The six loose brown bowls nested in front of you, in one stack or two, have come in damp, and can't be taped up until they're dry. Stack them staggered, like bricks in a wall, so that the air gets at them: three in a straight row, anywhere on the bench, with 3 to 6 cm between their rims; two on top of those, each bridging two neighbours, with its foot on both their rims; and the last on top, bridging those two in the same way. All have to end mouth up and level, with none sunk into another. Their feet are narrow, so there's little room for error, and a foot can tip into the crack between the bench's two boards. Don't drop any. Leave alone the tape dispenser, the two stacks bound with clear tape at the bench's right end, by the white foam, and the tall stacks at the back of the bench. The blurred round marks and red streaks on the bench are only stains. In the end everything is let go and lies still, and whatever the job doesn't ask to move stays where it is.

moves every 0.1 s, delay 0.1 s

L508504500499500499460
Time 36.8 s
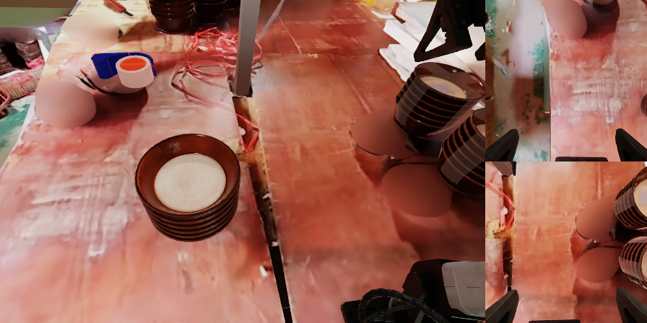C551 R573542334499588547599495510094 L395543312496590544599499510094

L516507499498501498460
L535517498495501494468
L551522496492502490488
L565527494489501485494
L571528492486500482500
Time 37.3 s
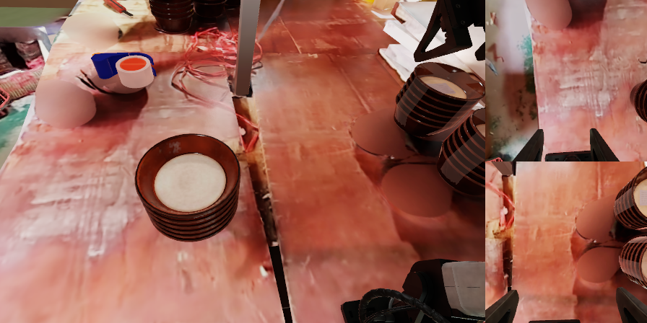C551 R573542334499588547599495510094 L408550312504593537600494505045

L575531491482499478500
L579535491479500475500
L580537491478500474500
L582536492479500474500
L573530496484499477500
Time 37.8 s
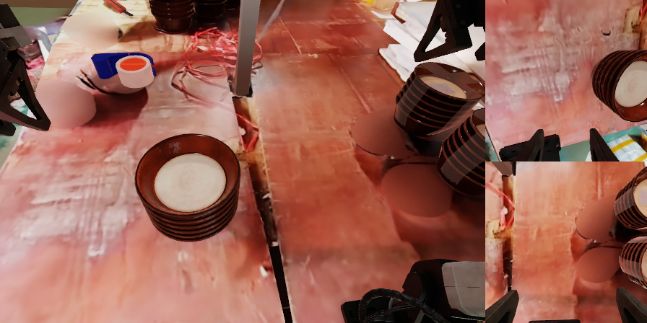C551 R573542334499588547599495510094 L437564309526595514596473503045

L565526499488498481500
L548520501492498485500
L537516501495498489500
L523509502497498492500
L516504500497499494500
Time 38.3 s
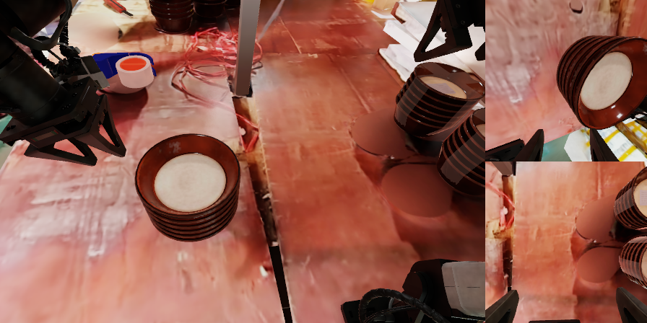C551 R573542334499588547599495510094 L456574308540591503591459507045

L511501500498499495500
L508501498497500496500
L508501497497500496500
L507502496497501497500
L506502496497501497500
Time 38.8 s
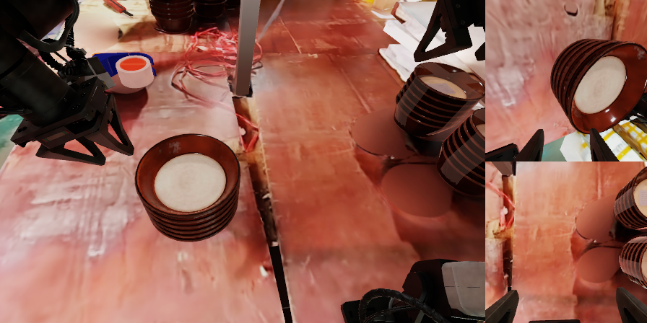C551 R573542334499588547599495510094 L458574309543590504590457509045

L504502497
L502501498
hold
hold
hold
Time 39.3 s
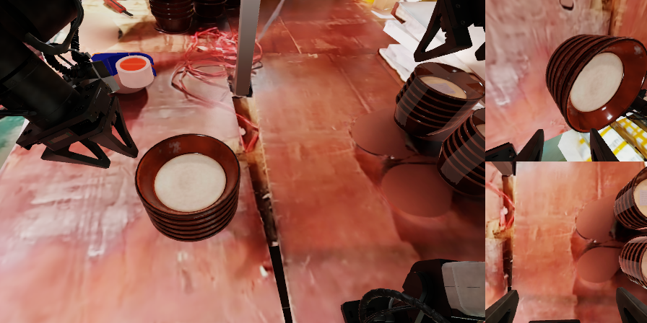C551 R573542334499588547599495510094 L459575308545589501589455509045

hold
L504510499500500501494
L509520499500500501494
L512524500501500501492
L511521504502499500495
L508513509504498500495
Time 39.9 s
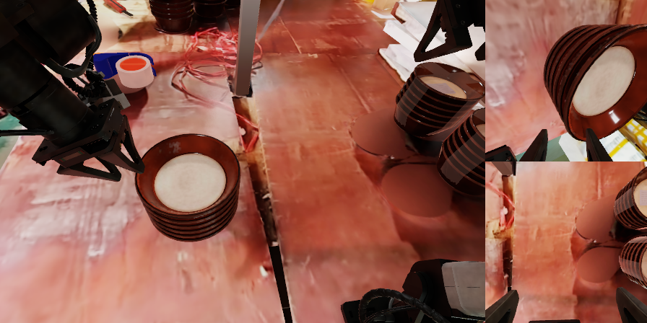C551 R573542334499588547599495510094 L462581306545589498589456509036

L504508509504498500500
L502503508503499501480
L500501507503499501481
L499500505502499501490
L499499505
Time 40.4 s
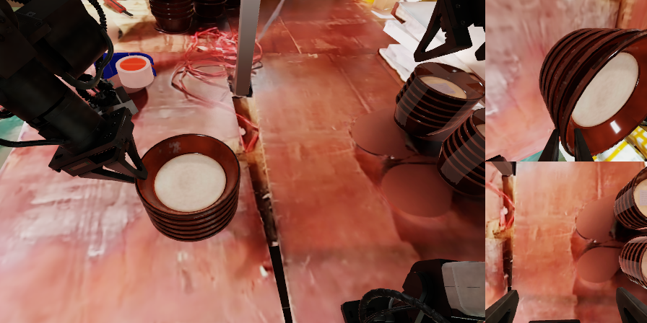C551 R573542334499588547599495510094 L464584307546589500589454510015

L498499504
L498500503
L499501503
L499502503
L499502502
L499502501
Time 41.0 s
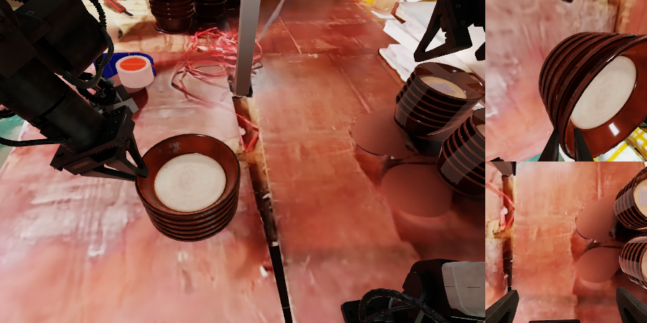C551 R573542334499588547599495510094 L464584308546589501588454510015

L499502500
L499502500
L499502500
L499502500
hold
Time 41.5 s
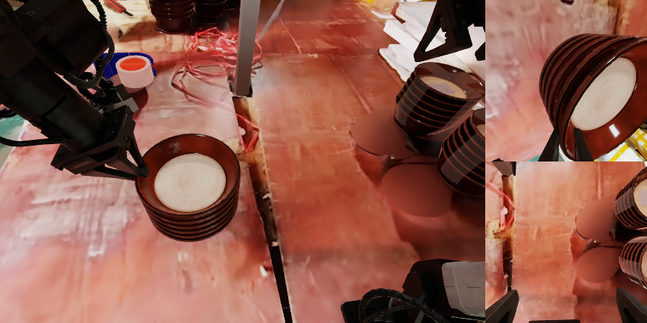C551 R573542334499588547599495510094 L464584308545589502589455509015

hold
hold
L500500500500500500486
L500500500500500500486
hold
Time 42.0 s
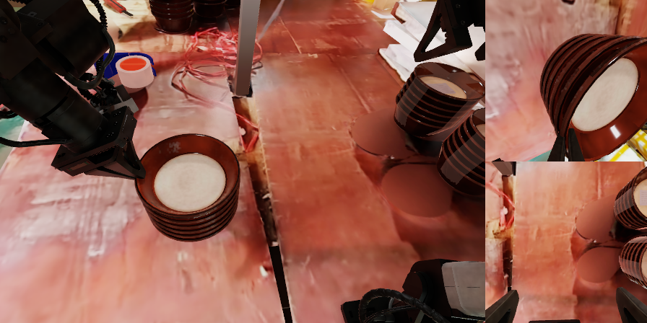C551 R573542334499588547599495510094 L464584308545589502589455509003

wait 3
L499490499
L500479499
L501463499
L503448501
L506444500
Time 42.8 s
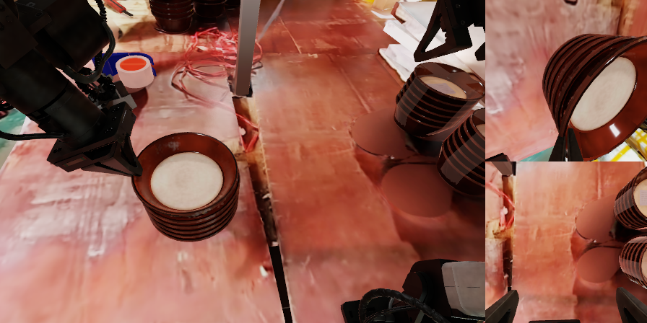C551 R573542334499588547599495510094 L463581308542591501590458510003

L508447497501501496499
L506464493499501496499
L504478491498501497499
L504485493498501496499
L505484496500501495499
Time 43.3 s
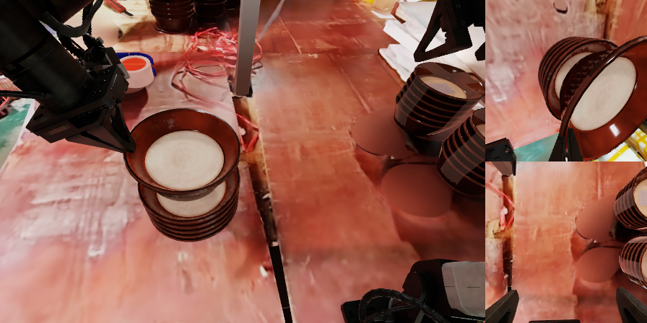C551 R573542334499588547599495510094 L463570309541591502591460510003

L507483498501501495499
L507482499502501494499
L507483499502501494499
L507487499501501495499
L506491497500501496499
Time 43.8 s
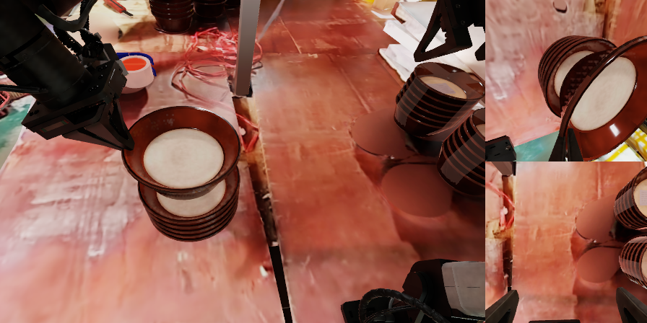C551 R573542334499588547599495510094 L463568309541591502591459510003

L504493497500501497499
L503496498
L501497499
L500497500
L500498500
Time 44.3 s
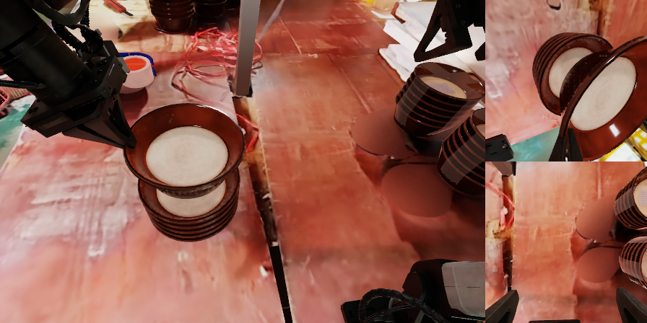C551 R573542334499588547599495510094 L465567308544590501589456510003

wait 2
L500493505
L500488509501499499499
L500488524501498499499
L500496537499497500499
R493504498499500501460 L500509556497495502499
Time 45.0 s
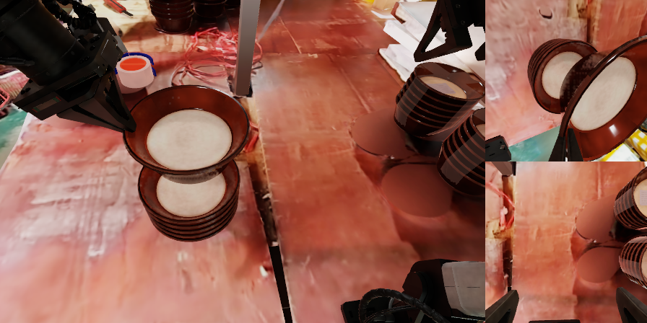C551 R573542334499588547599495510094 L466559313547588505588453509003

R485507496498499501460 L498518570496493502499
R468516490494498503469 L497522572497493502499
R455520485492498505488 L497522569498493502499
R444525480489499508494 L497528556498493501499
R439527477486500510500 L497534546497493501499
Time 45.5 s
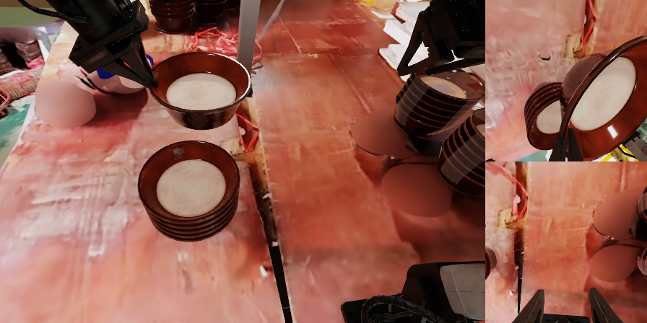C551 R560548332493592539598500519044 L467563338546588509587453517003

R436529476483501512500 L496552537496492501499
R434531477481500514500 L498563539499491501499
R431534479478500515500 L499575535501491500499
R427536480476499516500 L498584531501491501499
R424534480478499516500 L497578527502492501499
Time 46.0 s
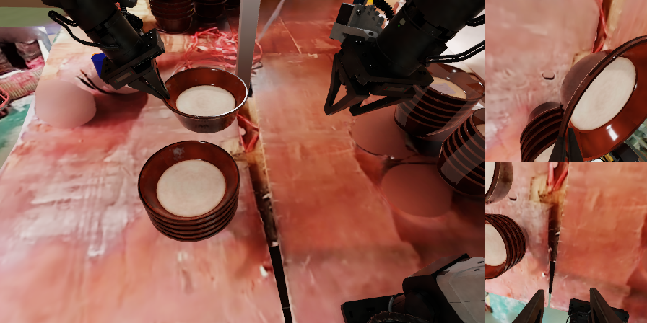C551 R532563321479597513595518524044 L467582347545589507585455527003

R424532480479499516500 L497567525504493501499
R433528482483500514500 L496552523505494501499
R442525486487501513500 L495544521505495501499
R457520490491502510500 L494539518504496502499
R467517493493502508500 L493537514503497502499
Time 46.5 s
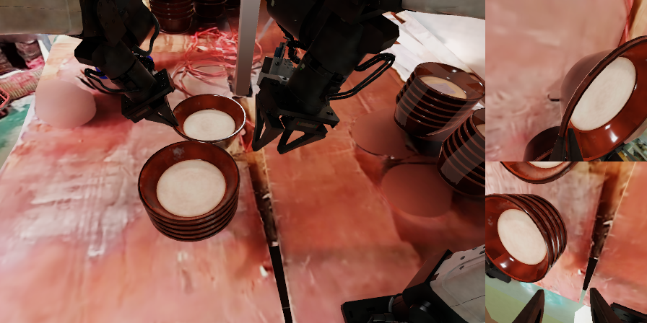C551 R510575314468595494592532523044 L468596350546588510583453530003

R479510497495502506500 L492533511502497503499
R487506498496502504500 L492529509501497503499
R492503498497501503500 L492526509501497503499
R494502497497500502500 L491525508500498503499
R495502496497500502500 L491526506500498504499
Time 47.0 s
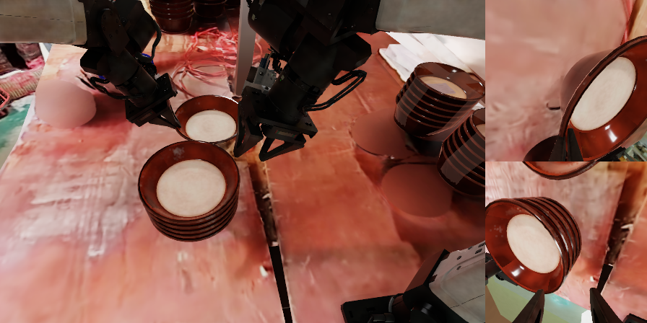C551 R504577314464593493591537521044 L469598351547587513583452529003

R496503495496500502500 L491526506499498504499
R497503496497500501500 L491523505499498504499
R498502497 L492514504500498503499
R499501498 L495504504
L498499502
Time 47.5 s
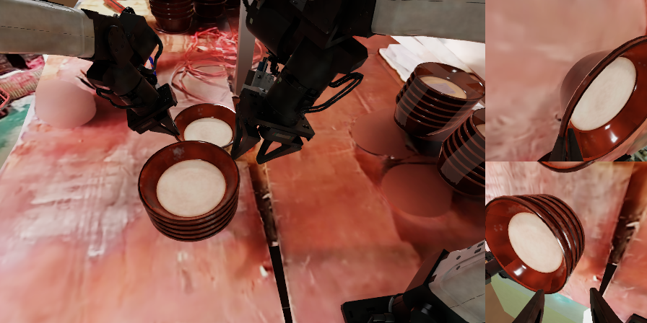C551 R503578313463592491590538519044 L467605353544589512583454531003

hold
L499499498
L499499498
L499499498
L499499498
L499499498
L499499498
L499499498
L499499498
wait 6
L499499499500500500540
L499499499500500500540
L500499499500500500528
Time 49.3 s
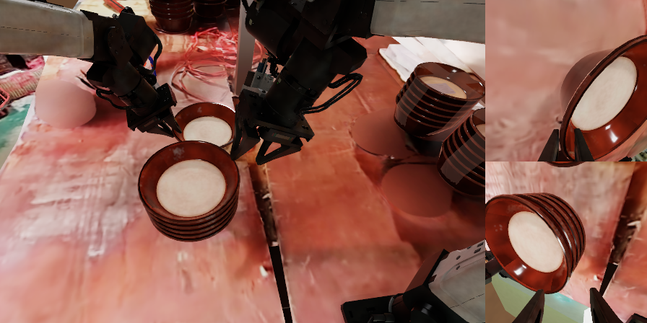C551 R503578313463592490590539519044 L467605353544589513583454531028

L500498501
L500498501
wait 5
L497491499
L494484498
L487470496
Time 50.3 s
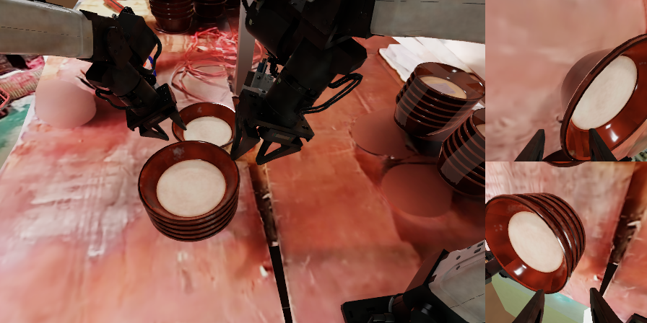C551 R503578313463592490590539519044 L466605353544589514583454531043

L481459495
R494507501500500500494 L465451496500496500500
R489515501500499500494 L453448497499493500500
R486521501500500500492 L448457496498492500500
R486524502500500500495 L451467497497493500500
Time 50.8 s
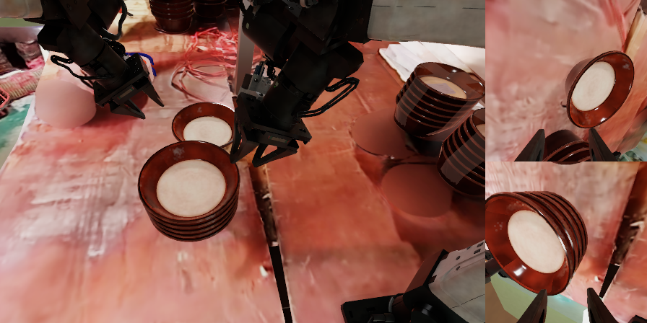C551 R502580312462592490590539520037 L454588354543588520580453537043

R489521504500501500495 L466485495496497500500
R492516506 L479497496495500500500
R494510506501502500480 L492502495496503499500
R495507506500501499481 L500502497497504499500
R497507504500501499490 L503503497497503498500
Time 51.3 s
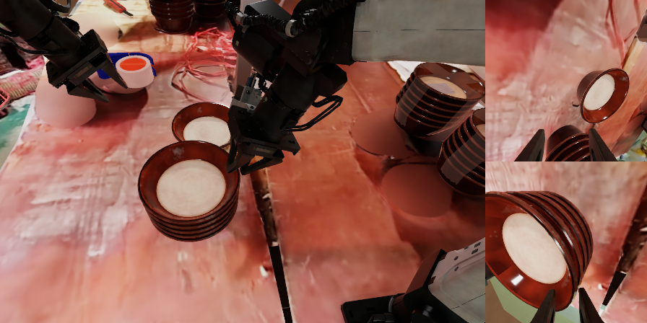C551 R499584312462592490589540521018 L440581355540589523578454543043

R498507504 L504503498498503498500
R498506504 L504504499498503498500
R498506503 L504503499498503498500
R498506502 L504503499498502498500
R499504501 L503504500498501498500
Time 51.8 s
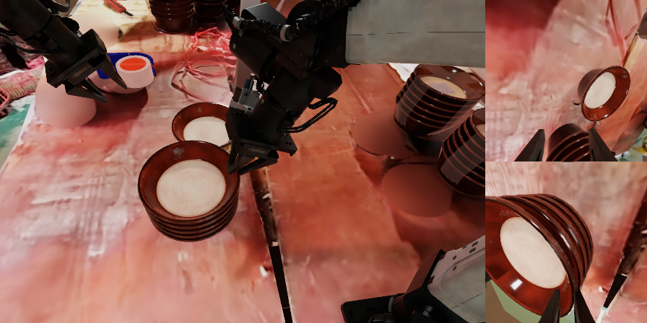C551 R498586313462592490590539520014 L440580355541589522578454541043

R499502501 L502507500497501499500
L501507500
L500507500
L500505500
hold
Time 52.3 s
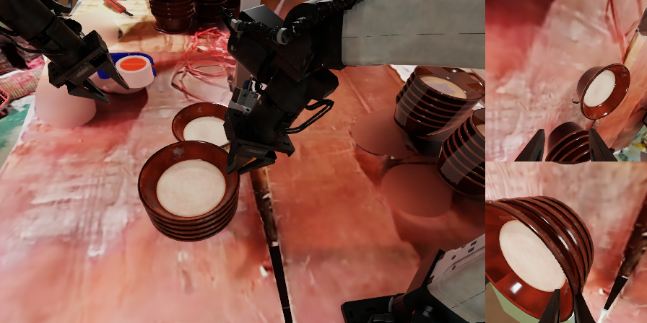C551 R498586313462592491590539520014 L441582355542589520578454542043

hold
hold
hold
hold
R501501499500500500486
R501500499500500500486
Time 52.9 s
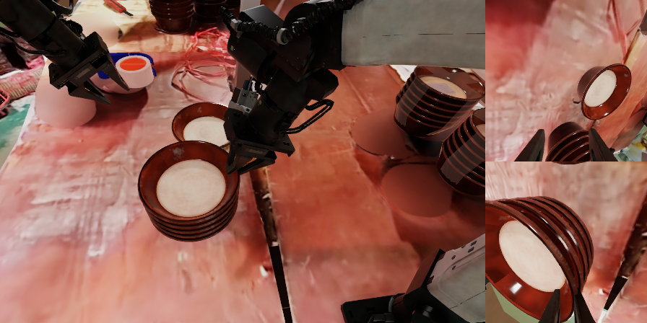C551 R498586313462592491590539520009 L441582354542589519578454542043

hold
R503501497
R503501497
R503501498
R503490498
R502479498
R500463498
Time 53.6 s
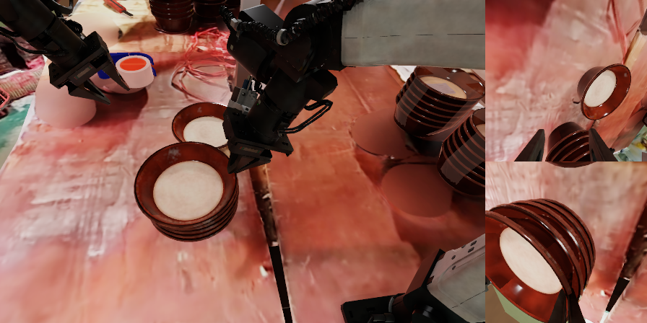C551 R498586313462592491590539519002 L441582355542589519578454542043

R498448499
R493445499500499503498
R490449499500499505498
R492465498499499504498
R494478497499499504498
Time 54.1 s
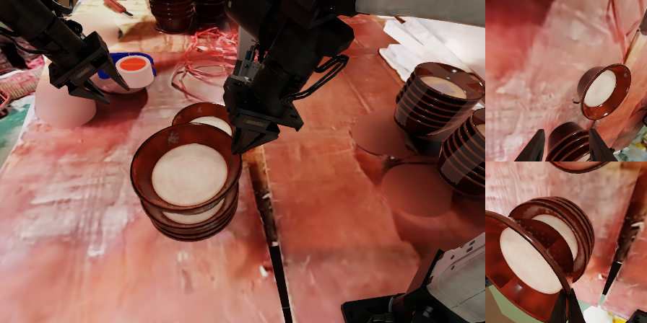C551 R499573313466594492592535519002 L441582355542589519578454542043

R494484498499499504498
R492484500500500506498
R490483502501500507498
R489483503501499507498
R489483502501499507498
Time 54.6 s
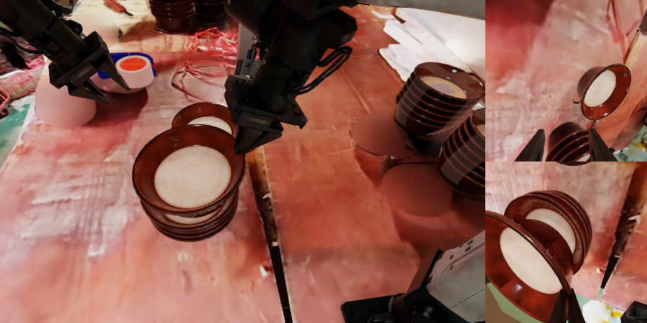C551 R500572312468594490592533519002 L441582355542589519578454542043

R491487501501500506498
R494494498499500504498
R496497498499500503498
R497497499
R497498500
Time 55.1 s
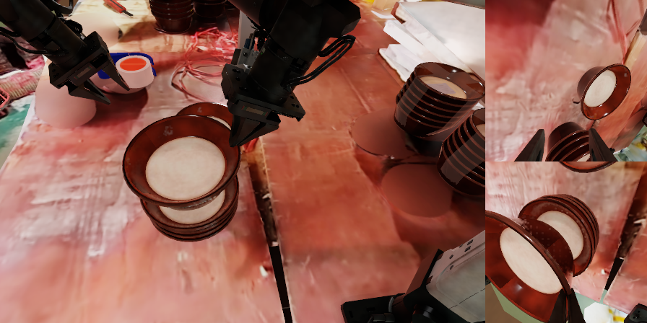C551 R498569313464593490591537520002 L441582355542589519578454542043

R498498500
R499498501
R499499501
R499499501
R499499501
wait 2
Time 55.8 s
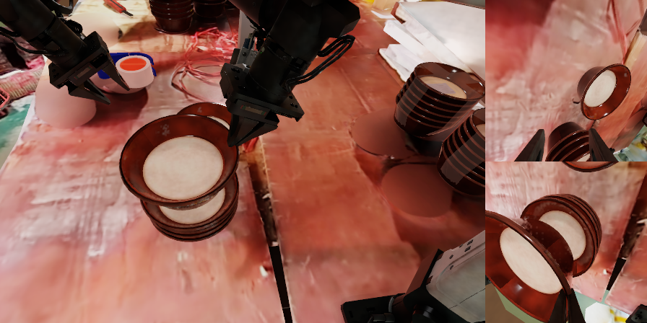C551 R497569313463593490590538519002 L441582355542589519578454542043

hold
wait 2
R503492500
R504485501500502500498
R512479507500504500498
R520475513500507500498
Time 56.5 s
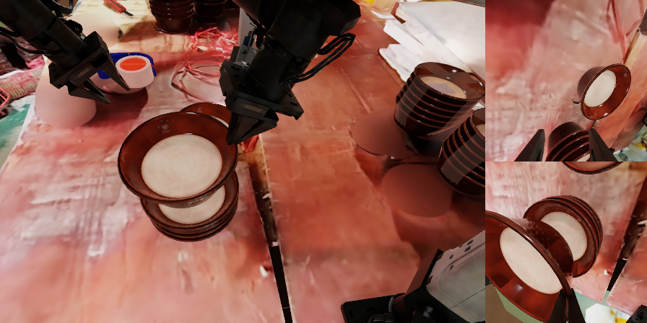C551 R497567313462592491590539520002 L441582355542589519578454542043

R536485524499511499498 L503500492500501500500
R550495532498515499498 L505500485500502500500
R562506539498520499498 L512500466500506500500
R567514540498522499498 L516496450501510500500
R567522539498524499498 L525486437505517500500
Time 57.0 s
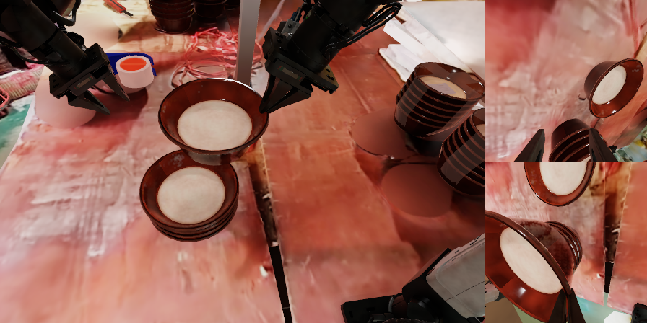C551 R512564327460592500592540498002 L441587348541590513579457544043

R563524543499526501498 L531479433509522499500
R559523546501527502498 L532483432509525499500
R557521548502528502498 L531489432507525498500
R548525544501526502498 L527496441506521498500
R540533540500523502498 L523500447505517498500
